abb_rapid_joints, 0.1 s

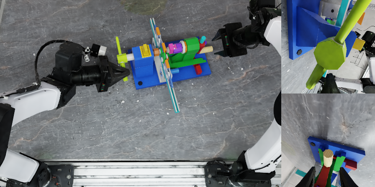R joints -4 111 83 -48 -25 73, 418 -264 88, 24 40 -88, -92 -20 -34, 42. L joints -22 95 37 24 48 -76, 309 44 116, 23 -91 -35, 30 -28 91, 0. Camera 3 6 815, 32 -1 -95, -1 -100 1
T_ROB_R: MoveAbsJ [-3.6,111.1,82.9,-48.0,-24.5,73.0], vmax, fine, tool0;
T_ROB_R: g_MoveTo 42.2;
T_ROB_L: MoveAbsJ [-22.3,94.9,36.9,23.8,48.3,-75.7], vmax, fine, tool0;
T_ROB_L: g_MoveTo 0.0;

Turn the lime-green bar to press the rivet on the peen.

T_ROB_R: g_MoveTo 42.4;
T_ROB_L: MoveAbsJ [-22.1,102.5,33.7,36.8,47.2,-78.0], vmax, fine, tool0;
